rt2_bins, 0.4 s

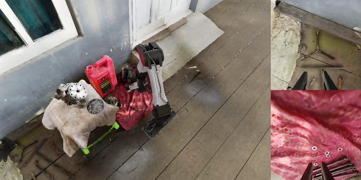R 292 -426 52, 2 -2 -100, 86 -50 3, 17. L 454 413 169, 45 18 -87, 36 -93 -1, 29. Camera -120 -17 1014, 39 -34 -85, -66 -75 -1

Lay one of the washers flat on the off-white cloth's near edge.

0 128 128 129 129 129 128 212 128 128 129 128 128 128 172
